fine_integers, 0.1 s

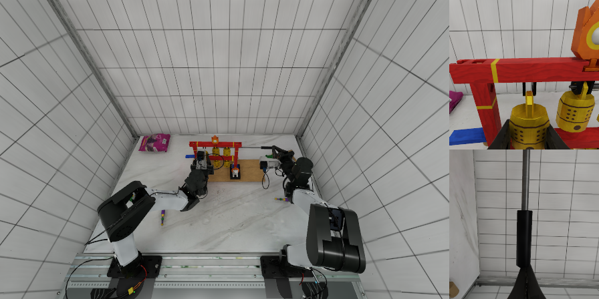R 437 -293 228, 95 32 0, 0 1 100, 0. L 424 41 187, 100 -3 1, -3 -100 -1, 36. Camera -47 -62 794, 64 1 -77, 0 -100 -1
43742,-29262,22792,10319,14517,14360,0,42395,4102,18657,21929,-401,22255,3571

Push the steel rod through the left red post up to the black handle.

43739,-29263,22788,10317,14517,14359,0,42585,3994,18383,22049,-489,22208,2204
